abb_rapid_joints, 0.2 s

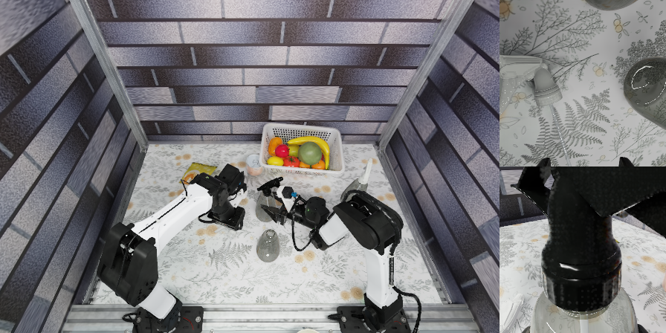R joints 30 119 37 78 -31 -1, 358 -4 105, 49 87 -6, 87 -50 -1, 61. L joints -32 90 72 -62 11 -6, 251 115 134, 5 -25 -97, -44 -87 20, 46. Camera -121 66 884, 63 0 -77, 0 -100 0
T_ROB_R: MoveAbsJ [30.2,119.4,37.2,78.3,-31.0,-0.8], vmax, fine, tool0;
T_ROB_R: g_MoveTo 61.0;
T_ROB_L: MoveAbsJ [-32.1,90.0,71.5,-61.9,11.1,-6.4], vmax, fine, tool0;
T_ROB_L: g_MoveTo 45.6;

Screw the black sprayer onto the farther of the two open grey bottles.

T_ROB_R: MoveAbsJ [30.2,119.6,37.0,78.1,-29.5,-1.2], vmax, fine, tool0;
T_ROB_R: g_MoveTo 20.2;
T_ROB_L: MoveAbsJ [-33.1,96.7,78.0,-66.4,4.9,-14.7], vmax, fine, tool0;
T_ROB_L: g_MoveTo 46.3;
